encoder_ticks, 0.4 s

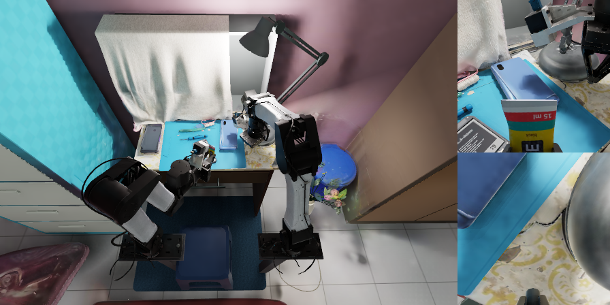R joints 16 118 90 -62 0 -24, 374 -124 51, 0 -1 -100, 64 -77 0, 10. L joints -31 92 9 69 1 0, 302 43 96, 82 -52 -24, -54 -84 0, 27. Camera -151 -13 856, 52 -1 -85, -1 -100 1
2227,3393,3071,1343,2052,1774,10,1696,3096,2149,2838,2064,2048,27

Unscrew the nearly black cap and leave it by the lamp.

2229,3394,3059,1352,2053,1770,0,1707,3119,2154,2846,2067,2049,0
